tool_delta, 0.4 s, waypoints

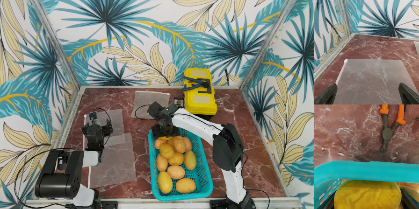R 53 798 437, -1 99 15, 98 -1 19, 84. L -301 782 504, -26 30 92, 96 1 27, 93. Camera 895, 1 78 63, 100 -2 0

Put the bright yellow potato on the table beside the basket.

R502510449501498504459
